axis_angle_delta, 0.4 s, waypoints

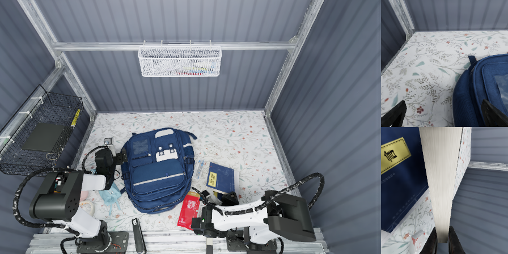R 150 -236 112, 77 -44 -47, 41 -23 88, 11. L 401 338 87, 89 20 -41, 17 -98 -11, 93. Camera -114 -67 903, 63 0 -78, -1 -100 -1

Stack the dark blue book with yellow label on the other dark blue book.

right position: -1.1 -0.8 1.7; rotation: -0.94 -0.15 0.30 8.4; gripper: 0.0
left rotation: 0.25 -0.90 0.35 0.1
